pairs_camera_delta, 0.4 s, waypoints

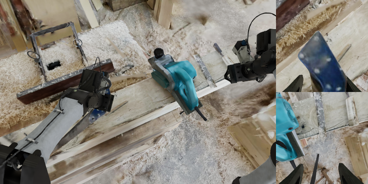R 383 -65 728, -7 10 99, 99 -14 9, 63. L -149 36 783, 11 6 99, 96 24 -12, 69. Camera 806, 0 -45 -89

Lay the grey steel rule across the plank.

R: position x=-8 y=-60 z=+87 rotation rx=+0.2 ry=-2.4 rz=-5.4 grip=-1 | L: position x=-99 y=+39 z=+7 rotation rx=-1.4 ry=-7.8 rz=-13.2 grip=-41
